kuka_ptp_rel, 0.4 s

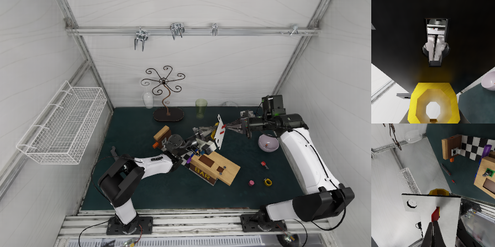R joints 9 81 90 -58 -57 64, 302 -131 350, 24 88 -41, -41 -29 -86, 0. L joints -44 98 52 67 26 49, 294 -82 325, 30 -90 32, -41 -43 -81, 32. Camera -135 66 887, 64 -2 -76, -2 -100 1

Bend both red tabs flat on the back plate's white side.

R: PTP_REL {A1 -1.60, A2 -1.59, A3 -0.94, A4 -2.51, A5 -1.13, A6 -2.32}
L: PTP_REL {A1 0.24, A2 0.07, A3 -0.02, A4 0.17, A5 0.74, A6 -0.25}
L: GRIP(0.0)
